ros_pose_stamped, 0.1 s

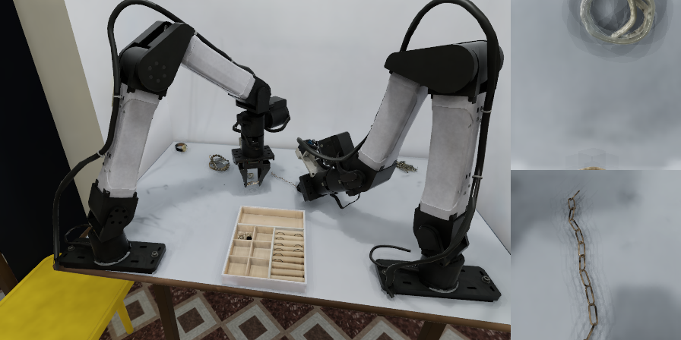R 287 -76 14, 65 49 -58, 60 -80 -1, 3. L 272 56 34, 3 0 -100, 34 -94 1, 33. Camera -425 -21 467, 87 9 -49, 10 -100 0
right_pose: {position: {x: 0.2873, y: -0.0758, z: 0.0139}, orientation: {x: -0.844, y: -0.277, z: -0.435, w: 0.147}}
right_gripper: {position: 0.0029}
left_pose: {position: {x: 0.2718, y: 0.0558, z: 0.0338}, orientation: {x: 0.985, y: 0.170, z: 0.013, w: 0.002}}
left_gripper: {position: 0.0334}

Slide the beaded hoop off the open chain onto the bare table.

right_pose: {position: {x: 0.2852, y: -0.0743, z: 0.0130}, orientation: {x: -0.844, y: -0.280, z: -0.432, w: 0.149}}
right_gripper: {position: 0.0000}
left_pose: {position: {x: 0.2691, y: 0.0605, z: 0.0237}, orientation: {x: 0.987, y: 0.161, z: 0.024, w: -0.011}}
left_gripper: {position: 0.0287}
